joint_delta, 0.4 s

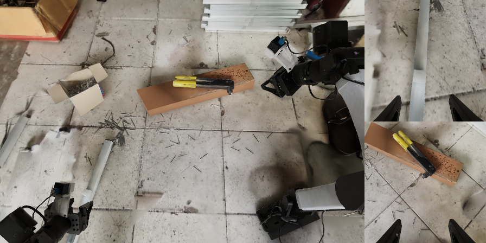R joints -18 87 91 -66 -23 -36, 357 -348 256, 52 23 -82, 40 -92 -1, 63. L joints 27 66 31 -32 34 46, 247 320 73, 54 -36 -76, -47 -88 8, 63. Camera 70 47 814, 41 -15 -90, -35 -94 0

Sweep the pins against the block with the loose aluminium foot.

R392438605307584603501 L507515486556544546499
